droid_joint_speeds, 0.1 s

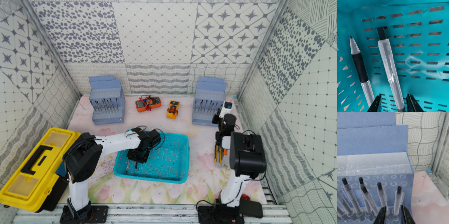R joints -8 107 46 52 -2 3, 503 -372 143, 98 -11 -17, -12 -99 -6, 18. L joints -47 113 77 -61 -15 -35, 253 101 28, 7 27 -96, -20 -94 -28, 32. Camera -115 -67 888, 63 0 -78, 0 -100 1

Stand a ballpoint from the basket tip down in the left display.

[0.02, -0.01, -0.01, 0.01, 0.02, 0.00, 0.81, 0.04, 0.07, -0.16, 0.23, 0.00, 0.03, 0.66]
